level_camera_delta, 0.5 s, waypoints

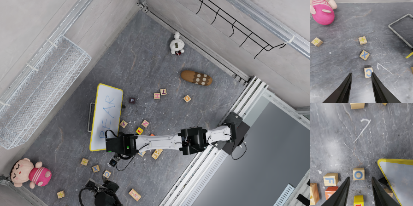R -141 1164 -128, -20 96 -20, -79 -3 61, 48. L -254 1129 -291, -52 76 40, 61 0 80, 45. Camera 1210, 0 100 8, 100 0 0

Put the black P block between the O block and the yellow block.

R508466560495533508504 L500500500500500500499
